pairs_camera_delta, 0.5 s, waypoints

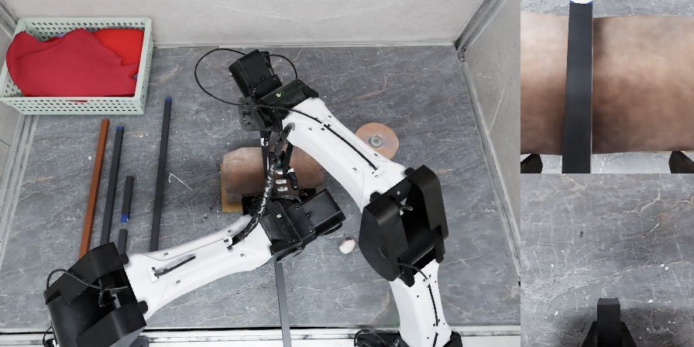R 1 -132 782, -10 -15 98, 99 -8 9, 14. L 35 48 736, -5 -30 95, 99 -10 2, 94. Camera 781, 0 -37 -93

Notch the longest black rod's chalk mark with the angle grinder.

R: position x=+13 y=-2 z=-35 rotation rx=+0.8 ry=+1.5 rz=+0.0 grip=+80 | L: position x=-13 y=+7 z=-8 rotation rx=+8.6 ry=-2.8 rz=+0.5 grip=-44
